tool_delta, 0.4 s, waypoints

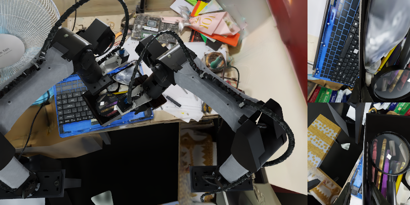R 4 725 215, -48 82 -31, -61 -6 79, 32. L -99 721 282, 16 99 3, 60 -7 -80, 2. Camera 875, 8 95 30, 100 -9 0

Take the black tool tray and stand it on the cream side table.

R498504498496497500481 L500500500500500500498
